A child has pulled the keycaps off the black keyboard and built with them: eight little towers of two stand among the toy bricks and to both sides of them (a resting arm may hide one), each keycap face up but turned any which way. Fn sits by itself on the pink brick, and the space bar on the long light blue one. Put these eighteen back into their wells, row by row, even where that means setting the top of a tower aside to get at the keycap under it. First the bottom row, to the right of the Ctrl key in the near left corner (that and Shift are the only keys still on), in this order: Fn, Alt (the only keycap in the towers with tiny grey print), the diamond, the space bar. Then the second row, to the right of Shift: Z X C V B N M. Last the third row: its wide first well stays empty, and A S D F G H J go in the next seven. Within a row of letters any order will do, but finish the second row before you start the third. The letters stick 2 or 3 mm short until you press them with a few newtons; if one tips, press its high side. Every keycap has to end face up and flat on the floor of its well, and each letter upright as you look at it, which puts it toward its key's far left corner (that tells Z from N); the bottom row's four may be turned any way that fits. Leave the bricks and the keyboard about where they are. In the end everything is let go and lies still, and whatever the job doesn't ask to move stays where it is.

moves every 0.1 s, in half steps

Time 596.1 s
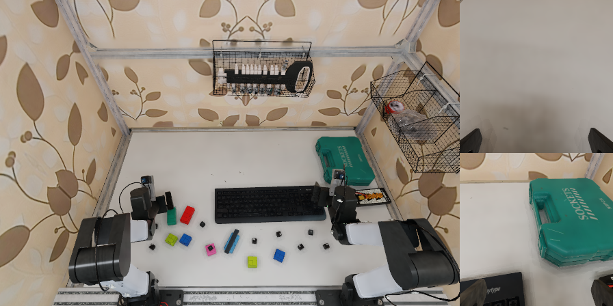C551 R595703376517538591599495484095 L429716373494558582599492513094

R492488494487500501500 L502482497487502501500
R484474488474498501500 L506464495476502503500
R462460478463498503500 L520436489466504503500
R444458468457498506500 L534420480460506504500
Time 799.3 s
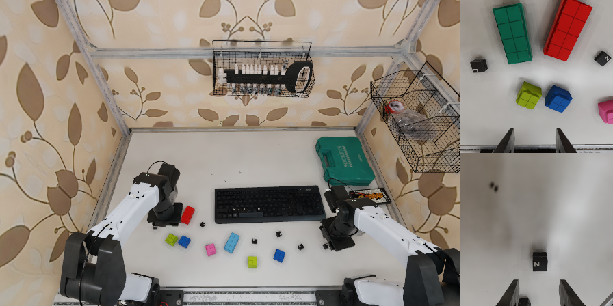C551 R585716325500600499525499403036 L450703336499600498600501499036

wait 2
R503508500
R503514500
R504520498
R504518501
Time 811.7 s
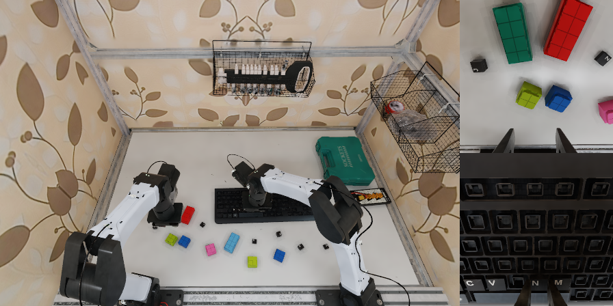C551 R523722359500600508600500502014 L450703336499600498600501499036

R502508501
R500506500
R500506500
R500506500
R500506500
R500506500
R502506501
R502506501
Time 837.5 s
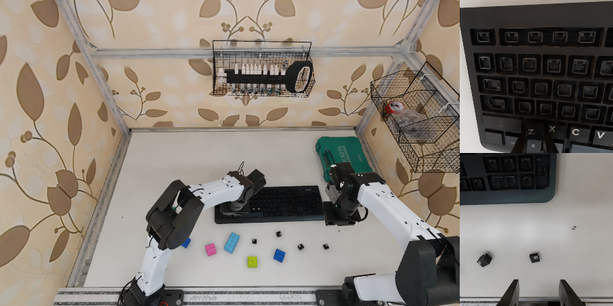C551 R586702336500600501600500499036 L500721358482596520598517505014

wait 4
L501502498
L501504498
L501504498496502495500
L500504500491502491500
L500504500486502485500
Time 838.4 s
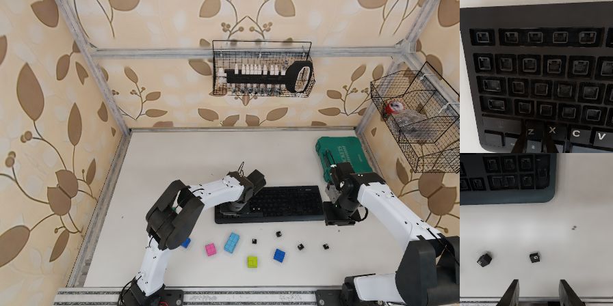C551 R586702336500600501600500499036 L500722358483596520599516505014

L500506500482502480500
L501506498477502477500
L503504500477504474500
L503504500477504477500
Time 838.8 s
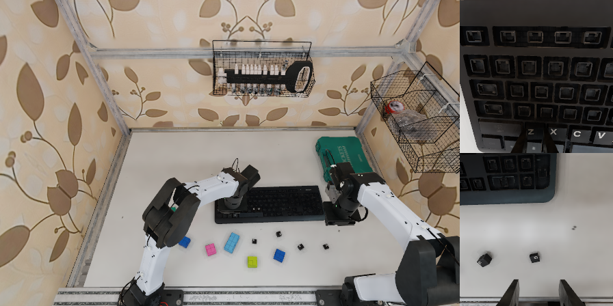C551 R586702336500600501600500499036 L500722358492599512600508504014

L503504500479504478500
L503502500486504485500
L503502500490504490500
L502502501495504494500
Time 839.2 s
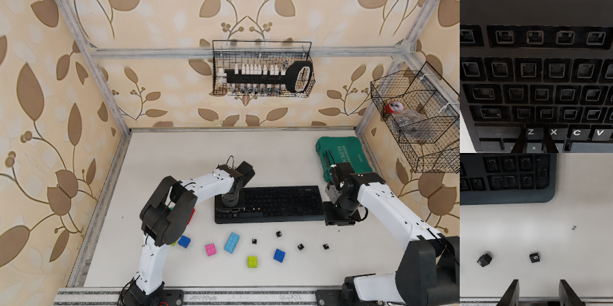C551 R586702336500600501600500499036 L500722358498600506600502504014

L502502501496504495500
L502502501496504495500
L500498500497502498514
L500496500500500500500
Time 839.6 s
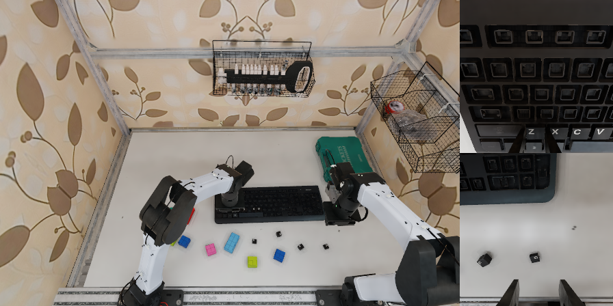C551 R586702336500600501600500499036 L499722358498600505600501504022

L500496500
L509494501503500500491
L509480501503500500490
L507468500503500500494
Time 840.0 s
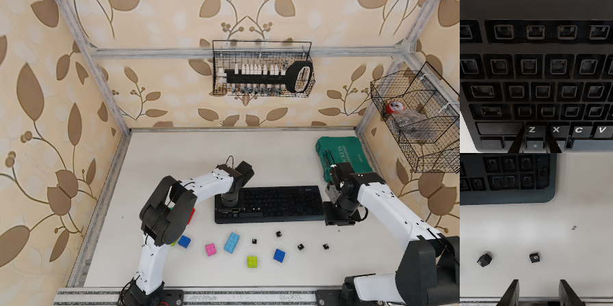C551 R586702336500600501600500499036 L500722358499600504600501503018

L504468505
L503468510507498500500
L502470511507498500500
L501472513509498501500
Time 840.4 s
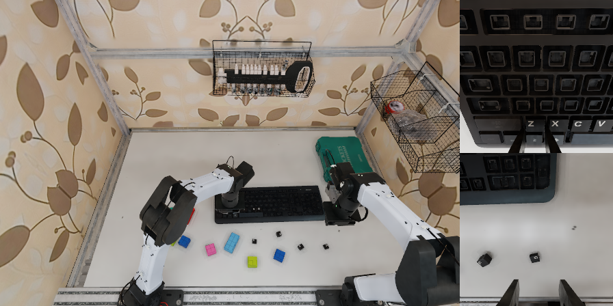C551 R586702336500600501600500499036 L500722356499600502600501503017

L501472516510498500500
L503470517510498500500
L503472517510498500500
L501474516510498500500
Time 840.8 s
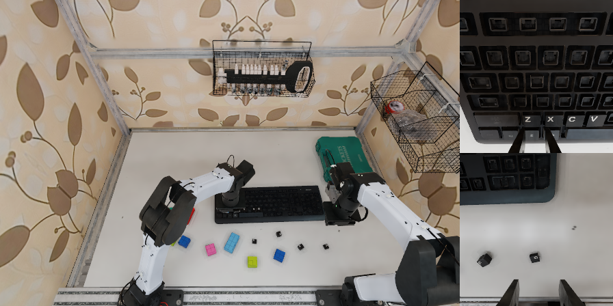C551 R586702336500600501600500499036 L501720357500600503600500503017

L497484510507498500500
L495494507
L495502504
L496504502
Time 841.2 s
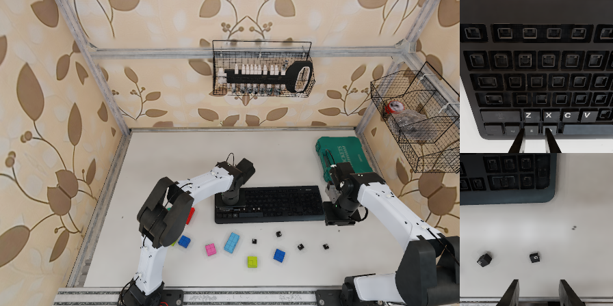C551 R586702336500600501600500499036 L501718358500600506600500503017

L497504500
L499504502
hold
L499504502
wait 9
R476498488500486500500 L490482493499500502519
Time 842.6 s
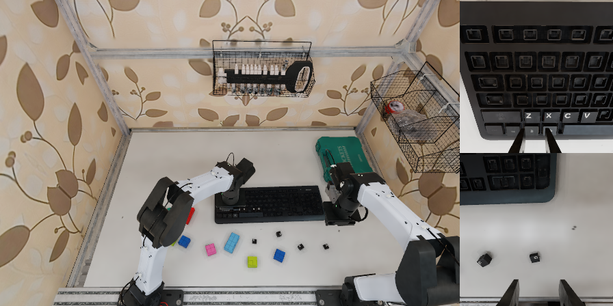C551 R586702336500600501600500499036 L501718358500600506600500503017

R450496477500474500500 L479462488497502500519
R429506465500464500500 L458450480496502502511
R422512457500464500500 L443440474
R425518457502468501500 L430438470
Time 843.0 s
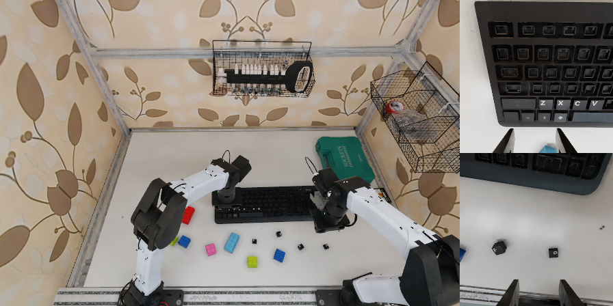C551 R575704331500600498598500519036 L496712357499600506600501504036

R446512472504480501500 L443458467496504499500
R451522480504480501500 L437472460494506501500
R450534484506478502500 L431482456492506501500
R446544483505472503500 L423482450492506501500
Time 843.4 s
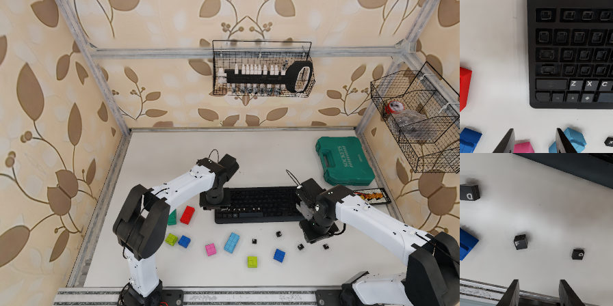C551 R567708325501600498594500533036 L486708353498600504600502504036

R459548488505474503500 L420474453494506498500
R473546500505476503500 L420476453495508497500
R479542505507476505500 L423482453494508498500
R483526510505480503500 L423488450492508497500
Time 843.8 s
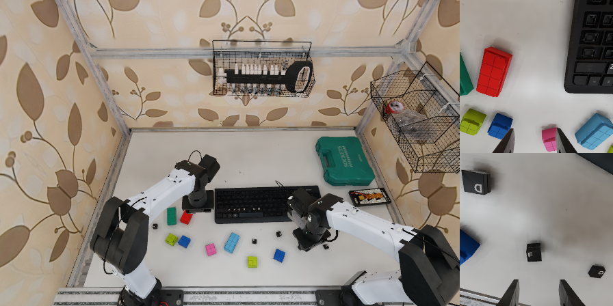C551 R564715323501600497590500543036 L473704348498600504600502505036

R486514510505486503500 L423492450492510497500
R489504509505492503500 L424494448492510497500
R491502506505494503500 L432494451494510498500
R493500503503494502500 L445496456494510498500
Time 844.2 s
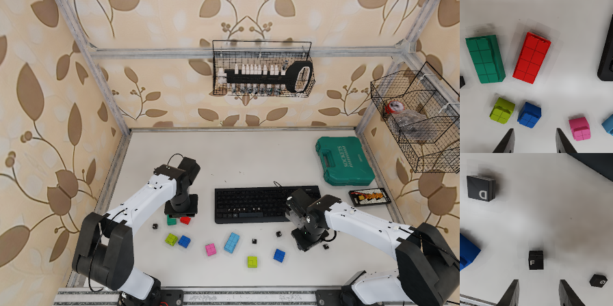C551 R563716324500600499589500545036 L460702343498600502600502504036

R494500501502494501500 L455500460494510498500
R496500499 L462502463492510497500
L472504468492508497500
L478504469495508497500
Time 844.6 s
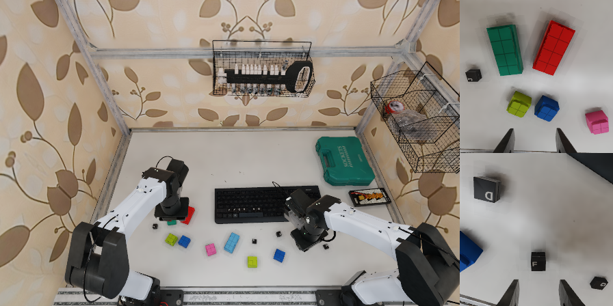C551 R562716324500600499588500547036 L454702340497600501600503502036

L484506471495508497500
L484506474495506497500
L486504475495506497500
L486506475495504497500
